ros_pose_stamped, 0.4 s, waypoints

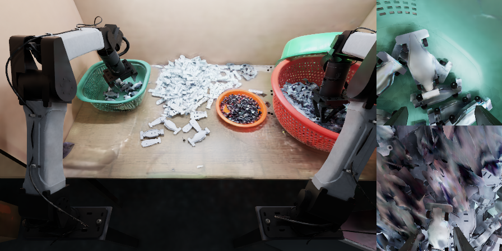R 322 -488 58, -37 -10 -92, -93 14 35, 37. L 529 255 38, 26 -3 -97, 54 -82 17, 75. Camera -84 -11 549, 60 0 -80, 0 -100 0
right_pose: {position: {x: 0.3224, y: -0.4880, z: 0.0579}, orientation: {x: 0.651, y: -0.733, z: -0.085, w: 0.175}}
right_gripper: {position: 0.0369}
left_pose: {position: {x: 0.5287, y: 0.2555, z: 0.0381}, orientation: {x: 0.947, y: 0.294, z: 0.119, w: 0.054}}
left_gripper: {position: 0.0754}

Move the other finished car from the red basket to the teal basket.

right_pose: {position: {x: 0.3225, y: -0.4859, z: 0.0560}, orientation: {x: 0.654, y: -0.732, z: -0.088, w: 0.171}}
right_gripper: {position: 0.0148}
left_pose: {position: {x: 0.5210, y: 0.2539, z: 0.0329}, orientation: {x: 0.949, y: 0.290, z: 0.109, w: 0.053}}
left_gripper: {position: 0.0761}
